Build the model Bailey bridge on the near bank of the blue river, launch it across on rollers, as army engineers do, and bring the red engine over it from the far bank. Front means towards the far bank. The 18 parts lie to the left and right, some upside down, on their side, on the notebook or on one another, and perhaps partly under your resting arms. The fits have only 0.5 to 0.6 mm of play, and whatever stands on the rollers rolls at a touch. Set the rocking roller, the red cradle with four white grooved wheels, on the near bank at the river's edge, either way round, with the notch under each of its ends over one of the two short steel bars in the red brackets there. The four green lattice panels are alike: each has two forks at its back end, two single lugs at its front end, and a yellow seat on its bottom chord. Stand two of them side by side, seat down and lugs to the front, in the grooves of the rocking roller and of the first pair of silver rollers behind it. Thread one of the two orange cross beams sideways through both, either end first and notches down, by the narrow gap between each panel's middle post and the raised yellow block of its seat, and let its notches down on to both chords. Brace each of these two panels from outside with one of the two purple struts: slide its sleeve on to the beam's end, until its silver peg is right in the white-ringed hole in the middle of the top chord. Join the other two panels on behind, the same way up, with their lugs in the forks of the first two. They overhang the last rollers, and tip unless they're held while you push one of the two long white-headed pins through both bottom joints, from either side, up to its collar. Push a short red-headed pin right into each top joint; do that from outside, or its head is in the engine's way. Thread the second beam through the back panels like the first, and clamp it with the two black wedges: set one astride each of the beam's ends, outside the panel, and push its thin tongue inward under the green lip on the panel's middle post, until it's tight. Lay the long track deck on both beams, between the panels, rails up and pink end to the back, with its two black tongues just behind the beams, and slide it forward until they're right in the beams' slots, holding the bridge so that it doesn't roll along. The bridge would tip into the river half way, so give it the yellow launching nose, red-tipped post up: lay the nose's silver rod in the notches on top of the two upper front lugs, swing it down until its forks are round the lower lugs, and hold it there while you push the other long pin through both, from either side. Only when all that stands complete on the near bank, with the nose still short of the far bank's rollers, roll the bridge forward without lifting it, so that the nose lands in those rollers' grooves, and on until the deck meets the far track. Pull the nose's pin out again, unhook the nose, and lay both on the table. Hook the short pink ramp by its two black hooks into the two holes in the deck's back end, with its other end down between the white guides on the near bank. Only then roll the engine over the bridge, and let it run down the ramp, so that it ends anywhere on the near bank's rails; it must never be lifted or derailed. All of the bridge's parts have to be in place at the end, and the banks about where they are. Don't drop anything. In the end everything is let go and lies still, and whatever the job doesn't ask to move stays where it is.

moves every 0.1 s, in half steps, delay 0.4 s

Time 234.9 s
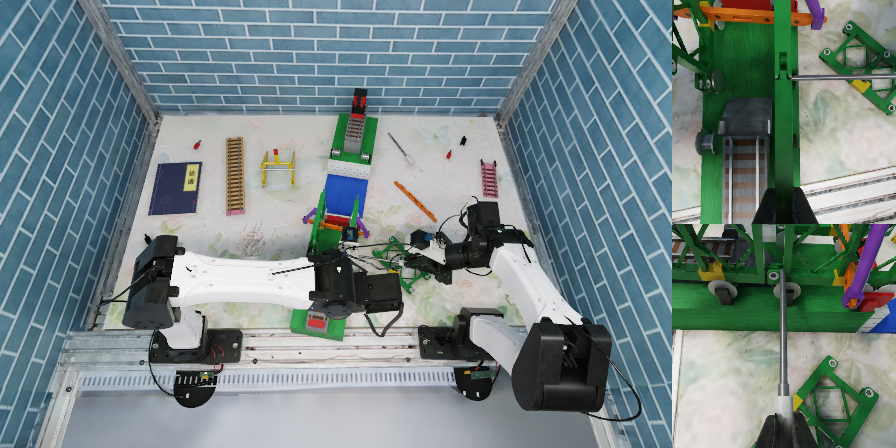C560 R546694334424563515517496599011 L510682318509586550598501482011

R502504496
R500502497
hold
hold
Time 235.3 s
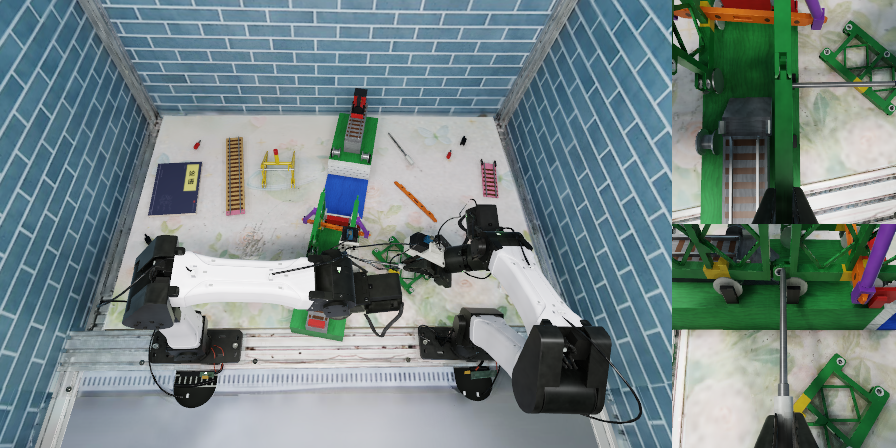C560 R546695332424563514517499599011 L510682318509586550598501482011

hold
R502500499
R500500497500500500490
hold
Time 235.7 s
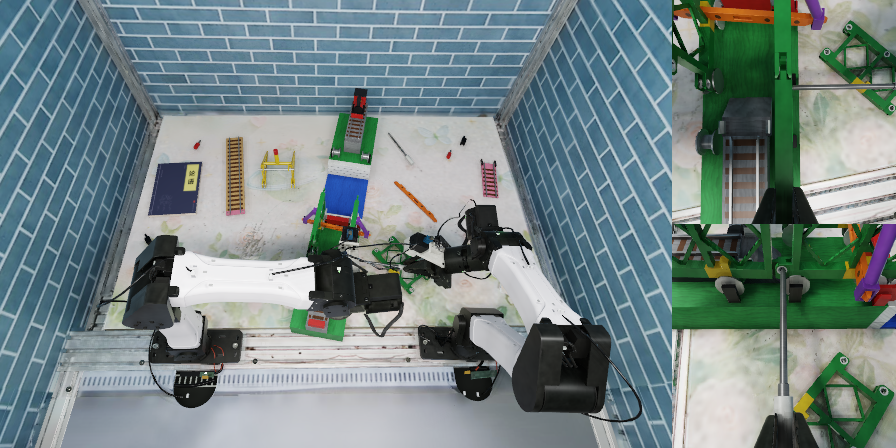C560 R545696332424563513517500599011 L510682318509586550598501482011

hold
hold
hold
hold
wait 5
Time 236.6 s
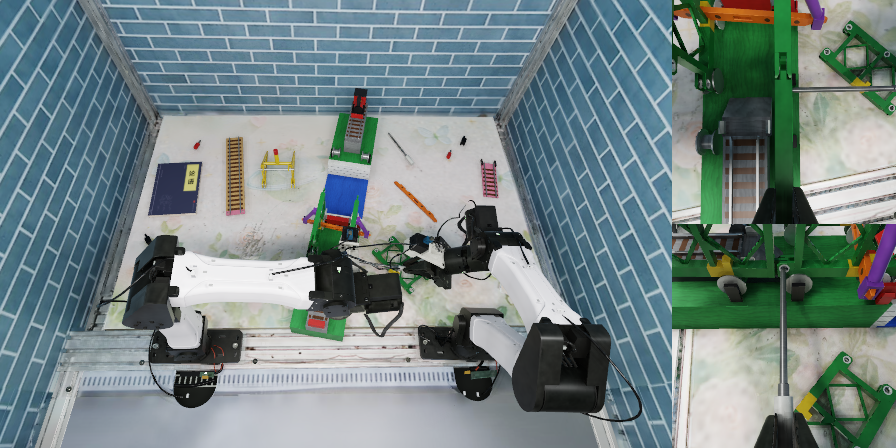C560 R545696331424563512517501599011 L510682318509586550598501482011

R500500503
R498500504502502499490
R497500505
R497500505
R495500507
R495502507
R494500508
R494500508
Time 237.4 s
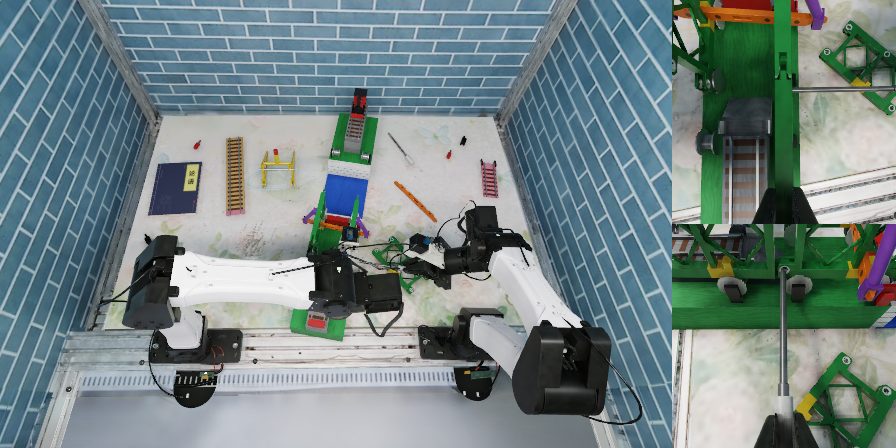C560 R545696331424563513517500599011 L510682318509586550598501482011

R494500508
R494500508
R494500505
R494502505
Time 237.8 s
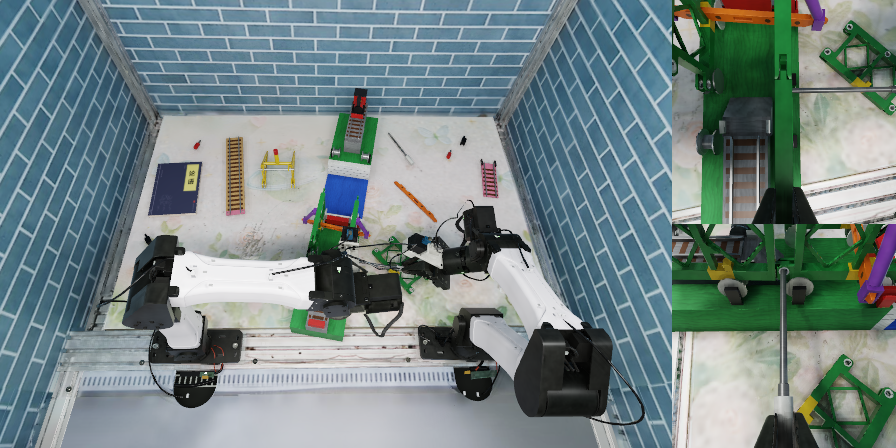C560 R544696331424563513517501599011 L510682318509586550598501482011

R494502505
R495502507
R495502507
R495502507
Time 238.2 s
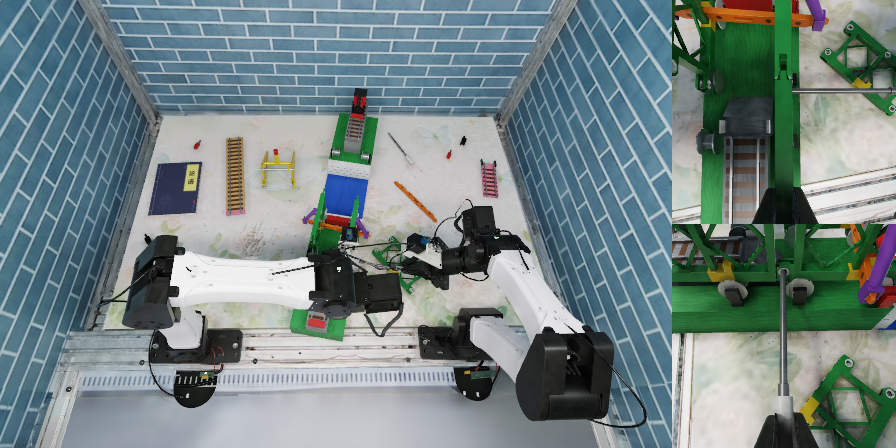C560 R544696331424564513518501598011 L510682318508586550598500482011

R495502507
R495502507
R495502507
R495502507
R495502507
R495502507
R495502507
R495502507
R495502507
R498502504500498500490
R501502502
R506500500
R511498501
R513498499
R514496501
R508494506504498499490
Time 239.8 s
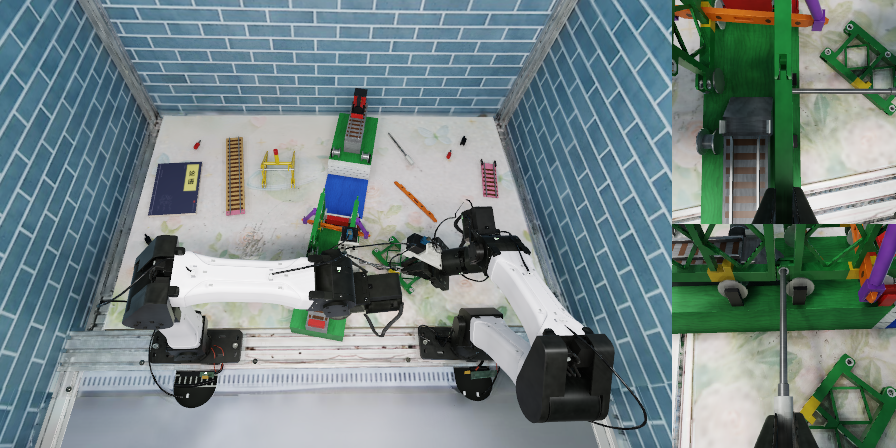C560 R544696331424564513518502598011 L510682318509586550598501482011

R504490510506498498490
R498488513507498499490
R495488512
R495488512
